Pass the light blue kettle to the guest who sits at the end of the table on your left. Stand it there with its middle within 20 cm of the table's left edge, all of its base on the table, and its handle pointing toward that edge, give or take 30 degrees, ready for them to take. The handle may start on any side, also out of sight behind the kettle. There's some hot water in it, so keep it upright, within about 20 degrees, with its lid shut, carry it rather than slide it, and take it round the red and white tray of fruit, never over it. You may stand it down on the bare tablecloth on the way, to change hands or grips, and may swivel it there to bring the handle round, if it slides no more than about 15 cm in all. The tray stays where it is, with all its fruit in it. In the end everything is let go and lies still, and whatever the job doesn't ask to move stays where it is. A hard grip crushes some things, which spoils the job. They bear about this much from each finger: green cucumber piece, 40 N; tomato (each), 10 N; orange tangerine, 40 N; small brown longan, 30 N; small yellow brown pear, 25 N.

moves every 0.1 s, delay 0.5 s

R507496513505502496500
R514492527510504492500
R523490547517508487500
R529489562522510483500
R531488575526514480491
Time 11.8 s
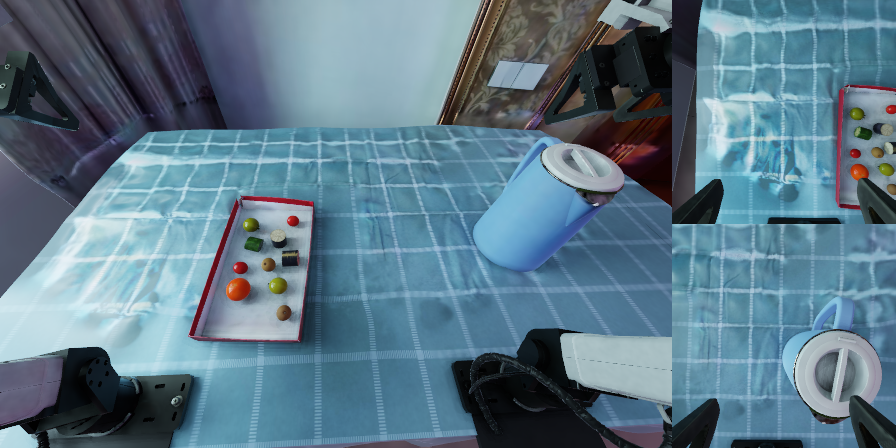C553 R586547329498589546600499507094 L408548321498589545600500505094

R533484584531517479491
R530484585534520479488
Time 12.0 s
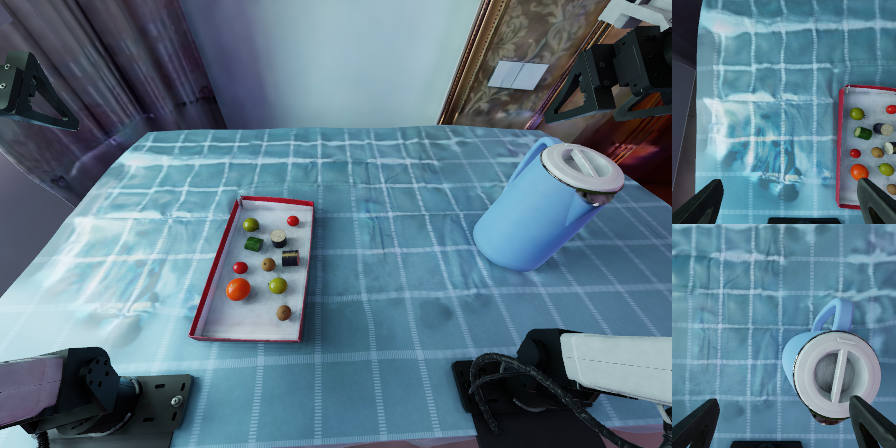C553 R586546331499588548600498507094 L408548321498589545600500505094

R528484581537523480493
R521486570538525483490
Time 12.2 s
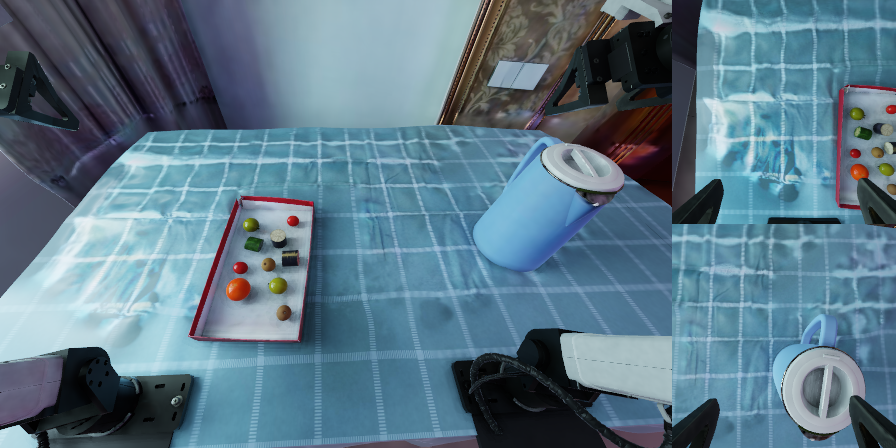C553 R589546336505584553600491504094 L408548321498589545600500505094

R517485560539525485493
R512485545540527488489
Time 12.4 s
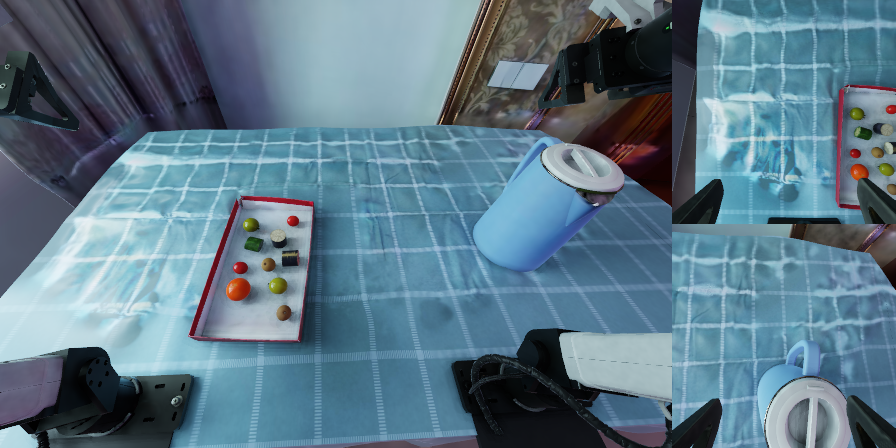C553 R593547346516578560598482499088 L408548321498589545600500505094

R510485533541528491492
R507488517541529494489
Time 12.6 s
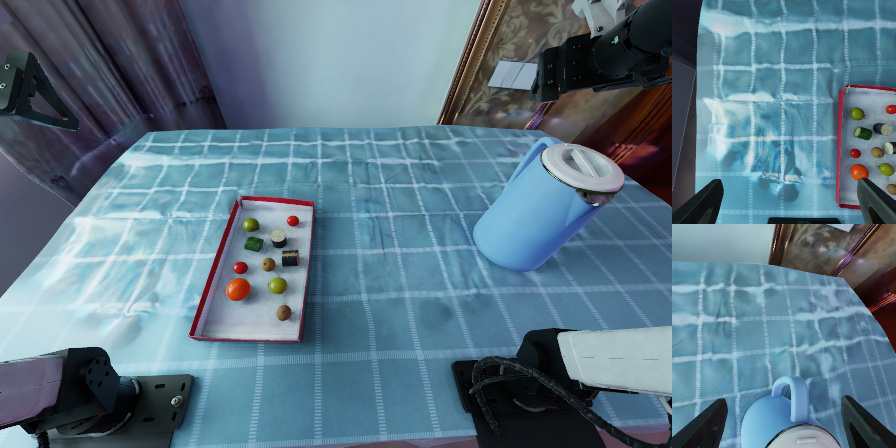C553 R596549358528569567595472489081 L408548321498589545600500505094

R505491506541529497493
R505496490541531500490
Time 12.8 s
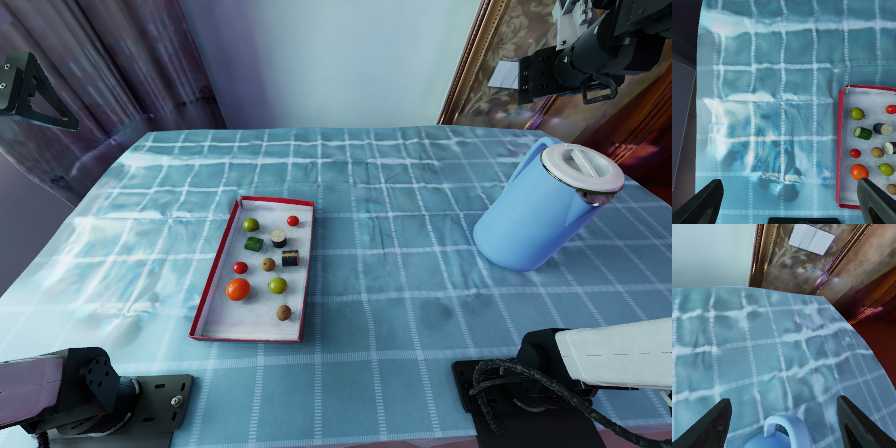C553 R597553368540557572591465478074 L408548321498589545600500505094

R504500479541532502493
R504508466539533505489
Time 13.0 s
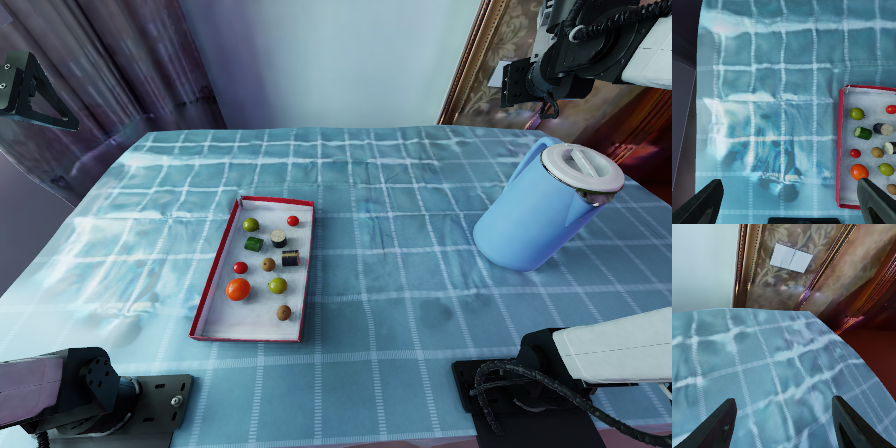C553 R598556375550543575585463464067 L408548321498589545600500505094

R504515458537533507493
R505521456532531507491
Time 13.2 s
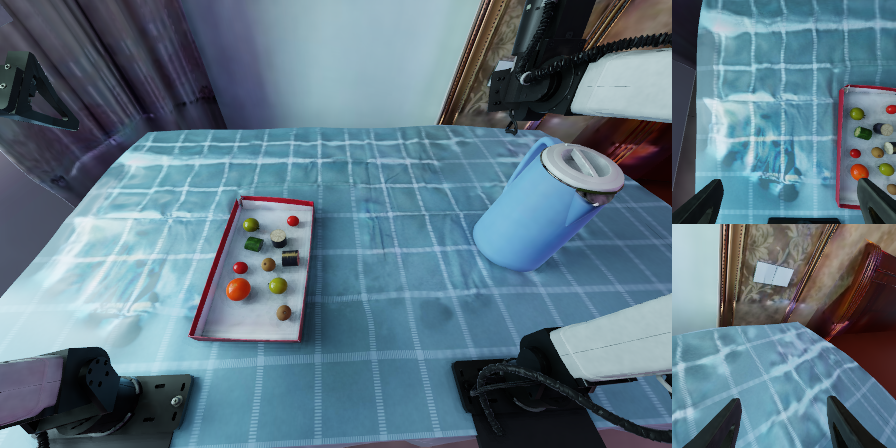C553 R598558378560530574579465450060 L408548321498589545600500505094

R504527458526529507494
R503527467518523505494
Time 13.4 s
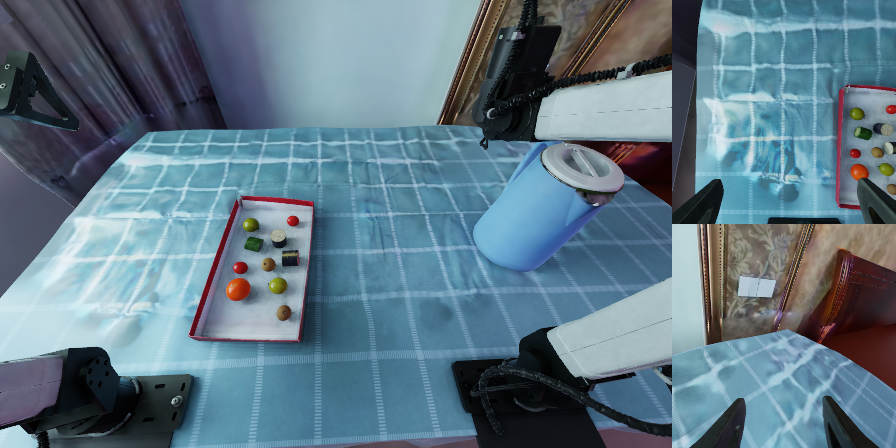C553 R597561377570518570571471436054 L408548321498589545600500505094

R501526474511518504500
R499521487504510502500
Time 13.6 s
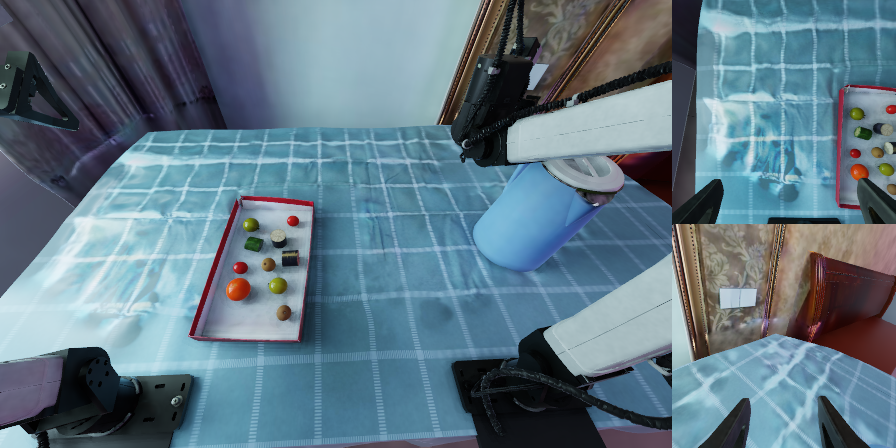C553 R597565373579508561562481423047 L408548321498589545600500505094

R498517496498504500500
R497512500497501499500
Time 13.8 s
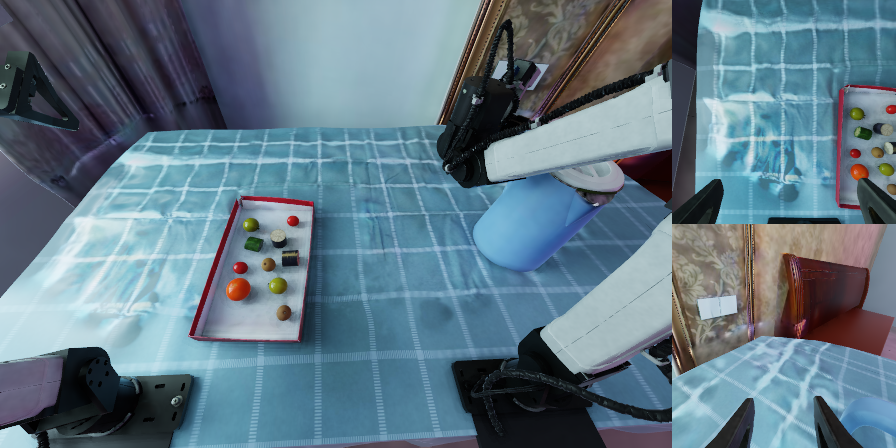C553 R597570368586503551551492414042 L408548321498589545600500505094

R497509501
R498507500
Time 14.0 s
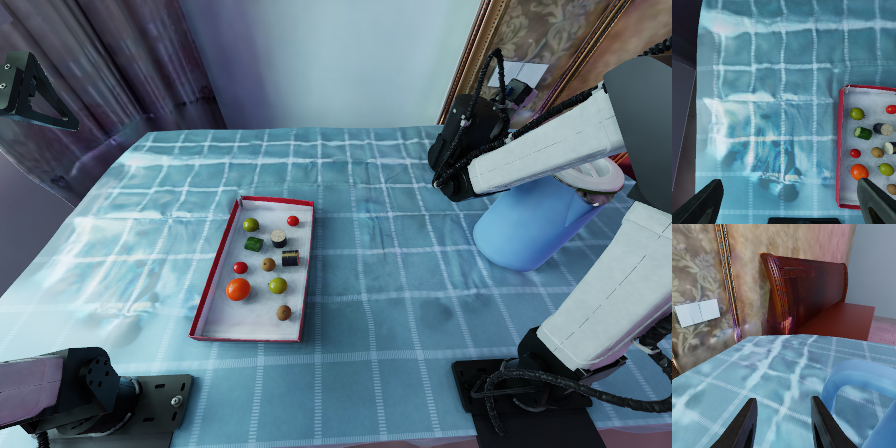C553 R597575363591501541541499409038 L408548321498589545600500505094

R498504500
R498504500
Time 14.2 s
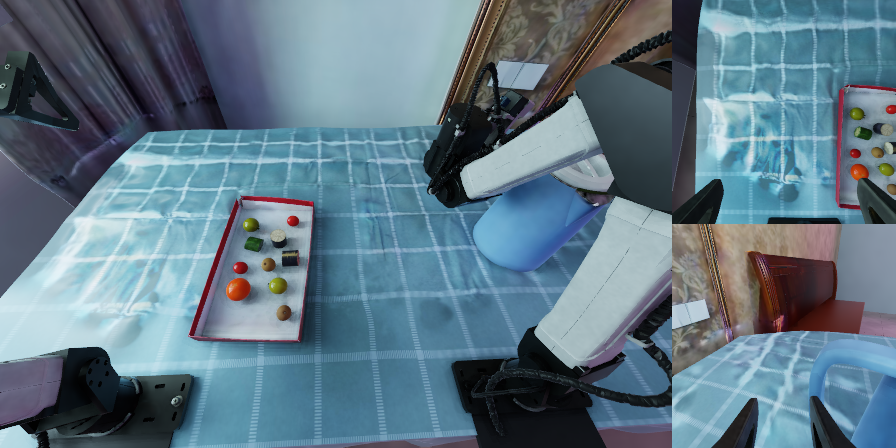C553 R597578361593501537537501407037 L408548321498589545600500505094

R498505500
R498504500
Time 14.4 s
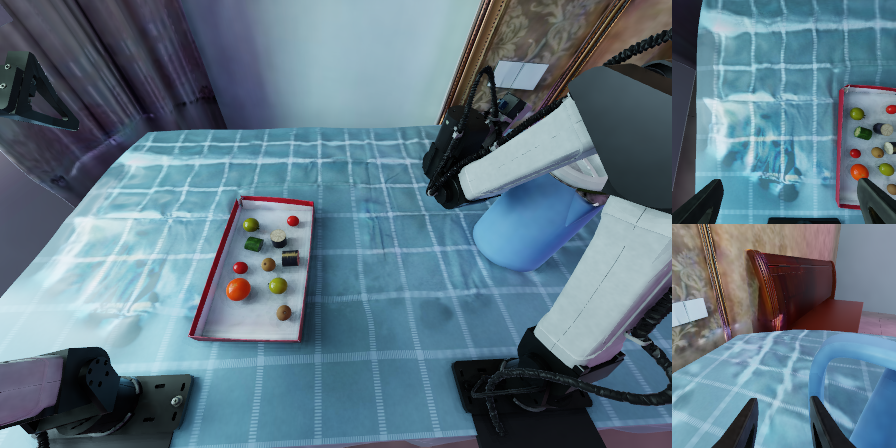C553 R597579362593501536536500407037 L408548321498589545600500505094

R498503499
hold
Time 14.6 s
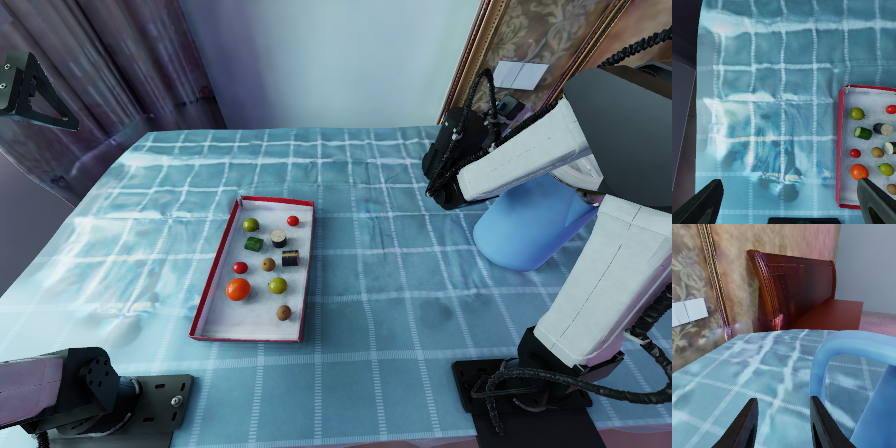C553 R597579362593501536536501407037 L408548321498589545600500505094

hold
hold
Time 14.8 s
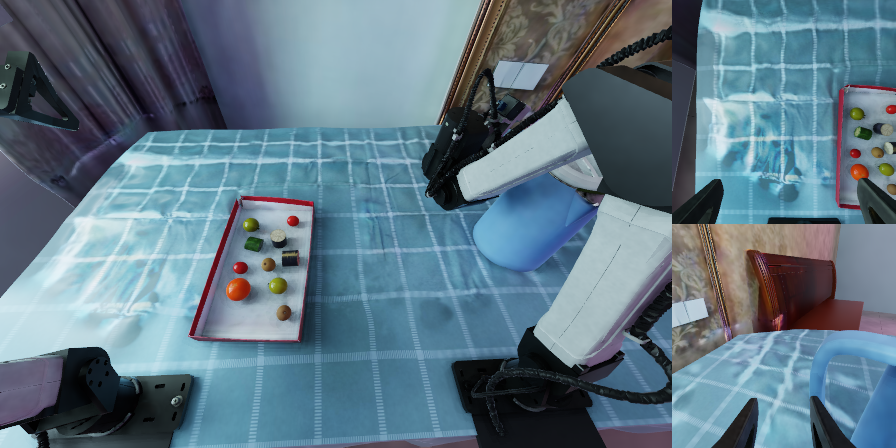C553 R597580362593501536536501407037 L408548321498589545600500505094

hold
R503500498500501500500
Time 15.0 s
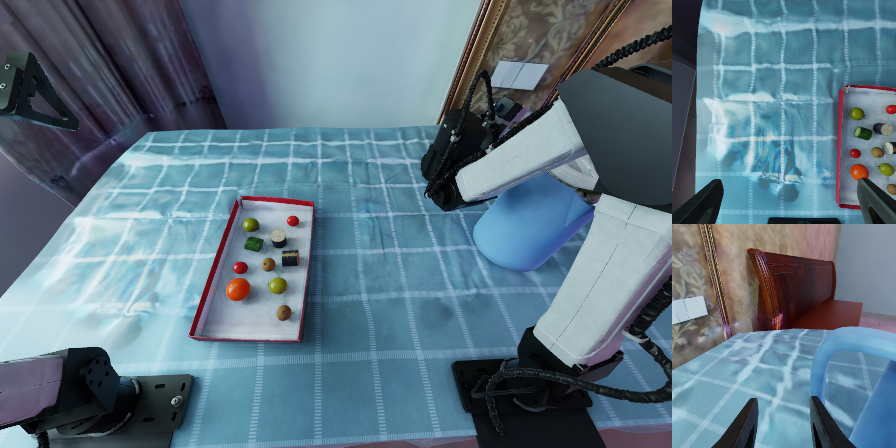C553 R597580362593501536536499407037 L408548321498589545600500505094

R506500497499502500500
R513498494499505500500
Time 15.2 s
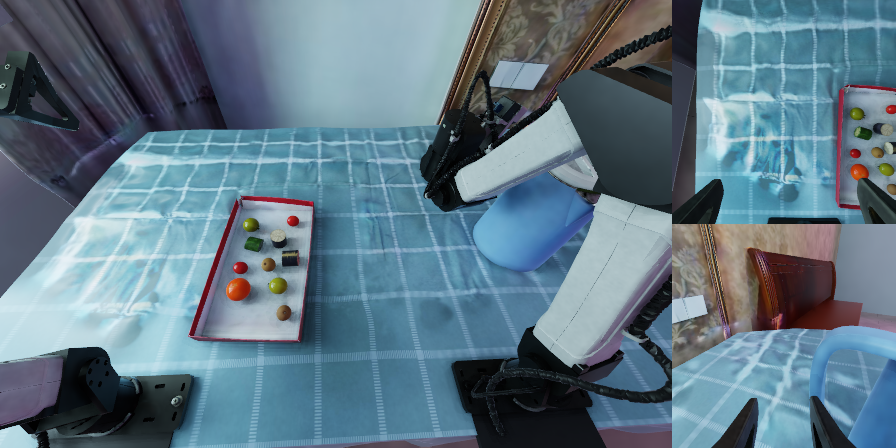C553 R596580362593501536536499407037 L408548321498589545600500505094

R520497492499506500500
R526496491500507500500
R530495490500508500500
R524493492501506501500
R517492494502505501500
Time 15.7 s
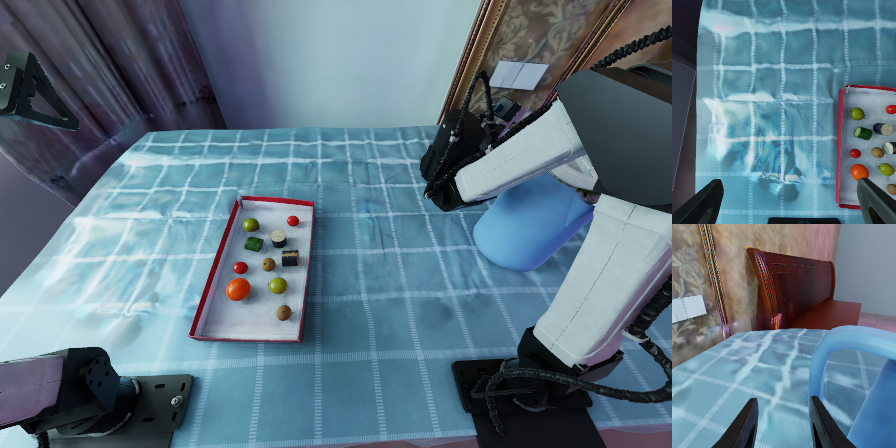C553 R597580361593501536536498407037 L408548321498589545600500505094

R510491495502503501500
R507489496504502501500
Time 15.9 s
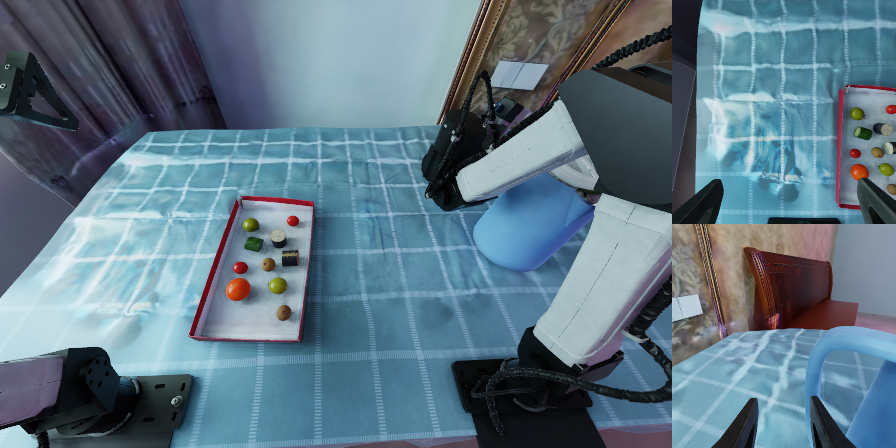C553 R599581361594501534534497406037 L408548321498589545600500505094

R506488497504501501500
R506488497505501501500
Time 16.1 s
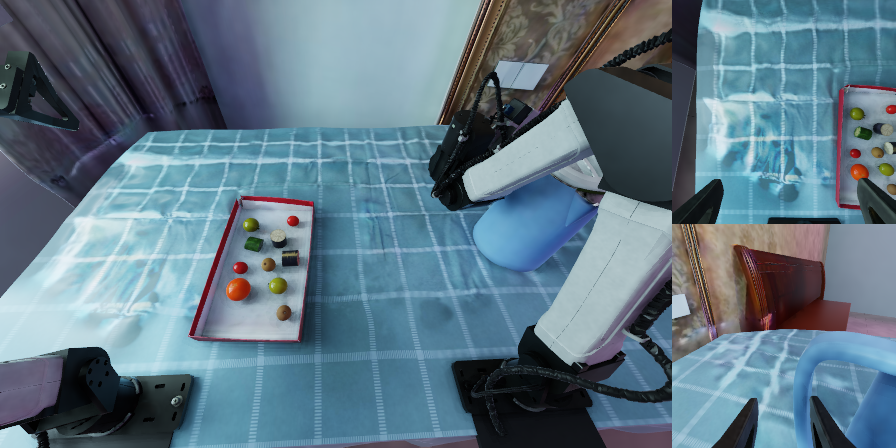C553 R603581359596501529529497404037 L408548321498589545600500505094

R506488497505501501500
R506488497505501501500
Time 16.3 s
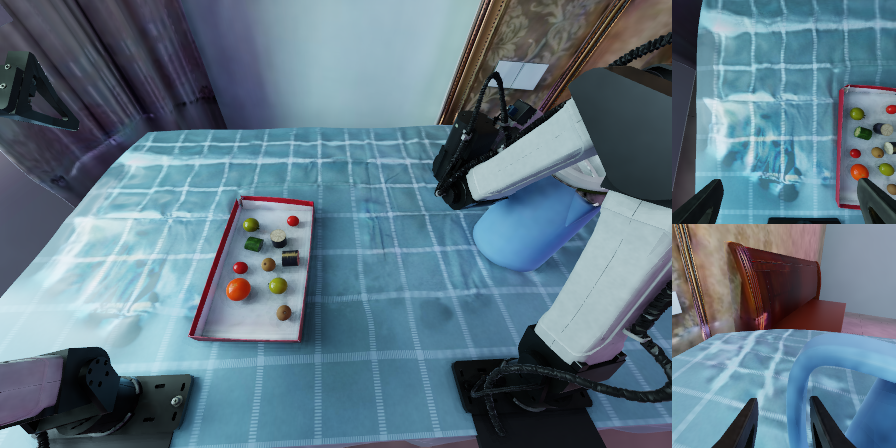C553 R605582359596501528528495404037 L408548321498589545600500505094

R505489497504501501500
R503493498503500501500
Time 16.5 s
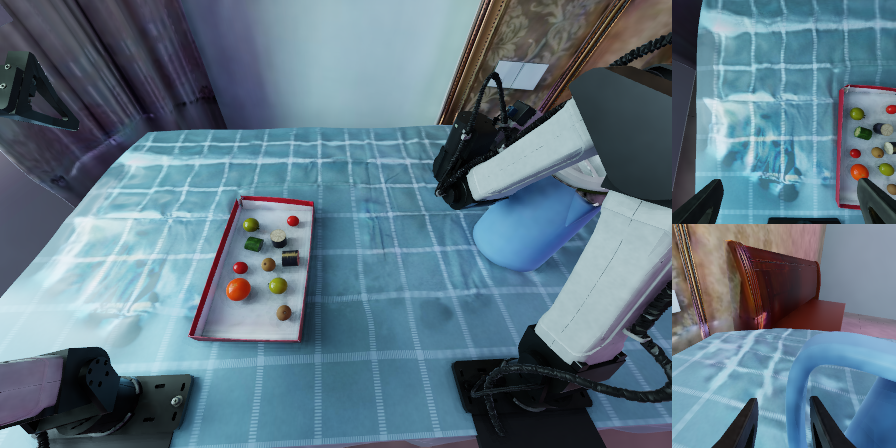C553 R605582359596501528528494404037 L408548321498589545600500505094

R501498500
R500502501
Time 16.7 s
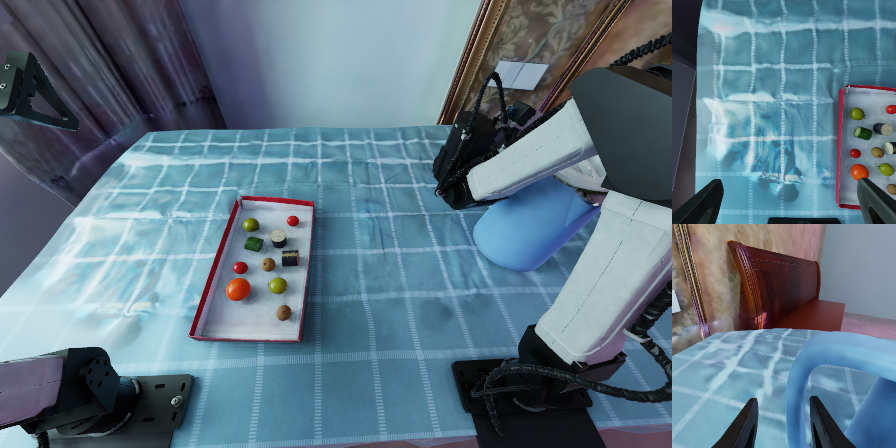C553 R605582359596501527528494404037 L408548321498589545600500505094

R500503501
R500502501
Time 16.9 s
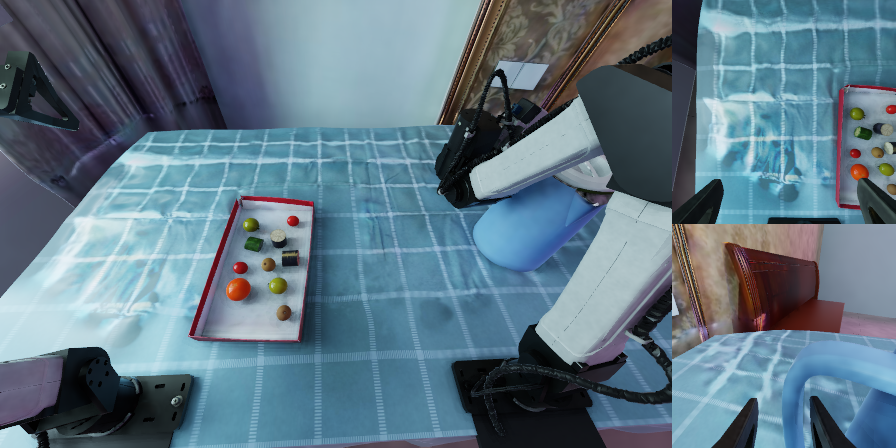C553 R606580358596501527527496404037 L408548321498589545600500505094

R500502501
hold
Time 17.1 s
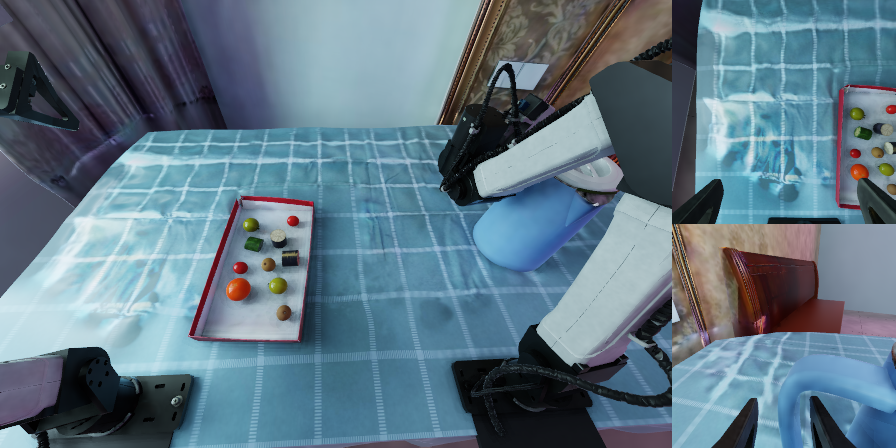C553 R606578358596501526526500404037 L408548321498589545600500505094

hold
hold
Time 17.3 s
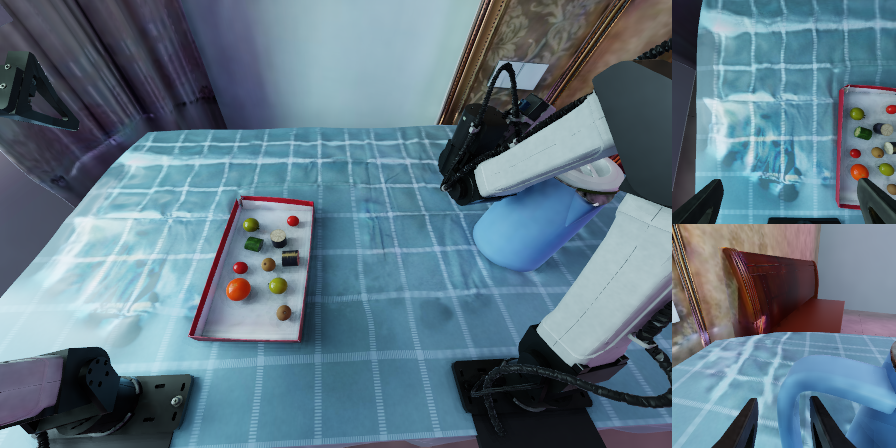C553 R606579358596501526526499403037 L408548321498589545600500505094

R500500500500500500463
R500500500500500500463
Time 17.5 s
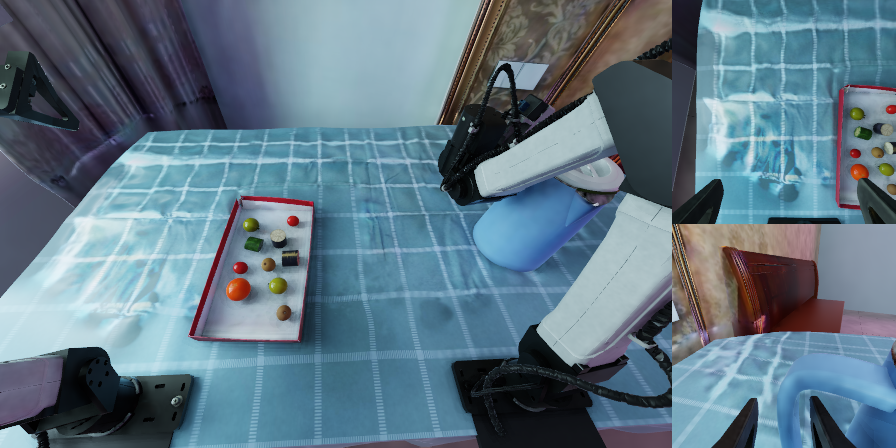C553 R606579358597501526526499403037 L408548321498589545600500505094

R500500501500500500486
R499500502499500499486
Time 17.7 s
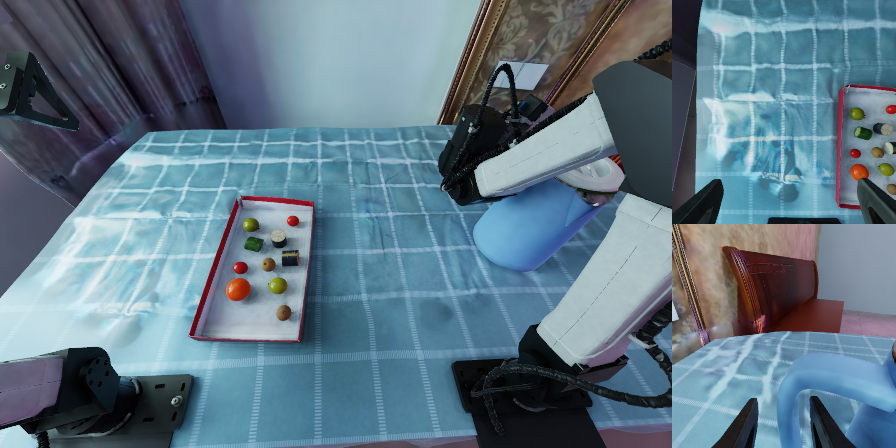C553 R607579358597501526526498403037 L408548321498589545600500505094

R499500502499500499486
R496499506500494500490
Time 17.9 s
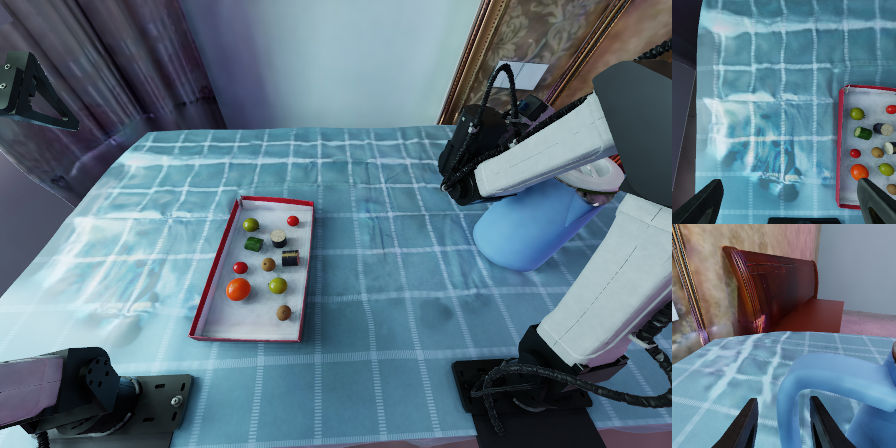C553 R607579357597501526526498403026 L408548321498589545600500505094

R492498511501489500490
R480497514501479500490
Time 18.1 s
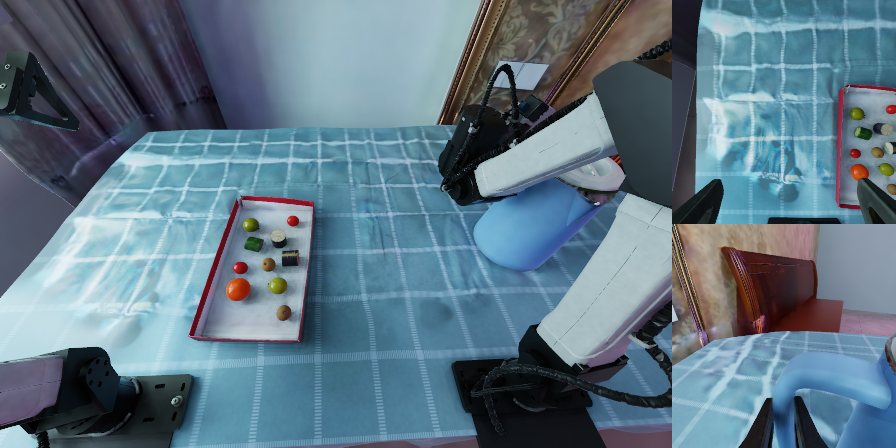C553 R607579357597501526526499403015 L408548321498589545600500505094

R467496516502470500490
R455495513502462500490
